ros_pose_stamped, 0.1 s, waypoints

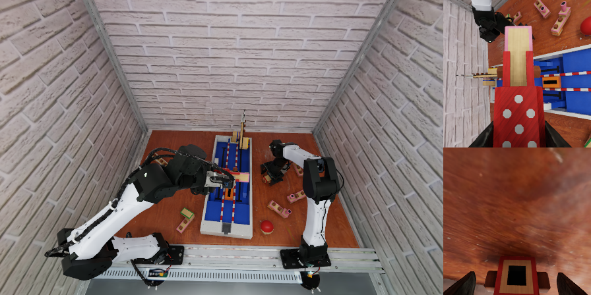R 370 -197 21, -11 24 -96, -89 -45 -1, 78. L 198 69 347, 48 -57 -67, -78 7 -62, 46. Camera -118 50 890, 63 1 -78, 2 -100 1
right_pose: {position: {x: 0.3699, y: -0.1973, z: 0.0208}, orientation: {x: -0.843, y: 0.521, z: 0.110, w: 0.075}}
right_gripper: {position: 0.0775}
left_pose: {position: {x: 0.1980, y: 0.0692, z: 0.3466}, orientation: {x: -0.546, y: 0.732, z: -0.406, w: 0.025}}
left_gripper: {position: 0.0460}

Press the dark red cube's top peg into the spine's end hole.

right_pose: {position: {x: 0.3687, y: -0.1974, z: 0.0193}, orientation: {x: -0.841, y: 0.524, z: 0.113, w: 0.070}}
right_gripper: {position: 0.0782}
left_pose: {position: {x: 0.1970, y: 0.0681, z: 0.3462}, orientation: {x: -0.548, y: 0.732, z: -0.404, w: 0.028}}
left_gripper: {position: 0.0001}
